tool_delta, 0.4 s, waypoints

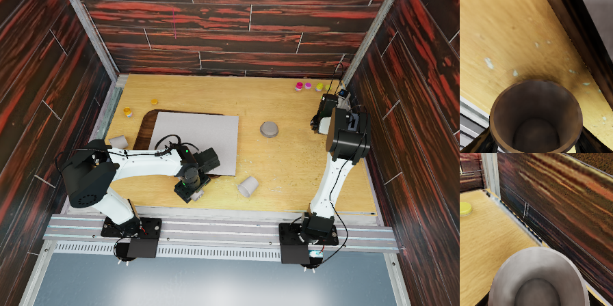R 490 816 680, 72 41 56, 68 -22 -70, 60. L -119 848 329, 1 100 1, 68 -2 74, 70. Camera 886, 1 86 50, 100 -1 0

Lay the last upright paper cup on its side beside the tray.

R465488373529484428498 L503492503504502501518
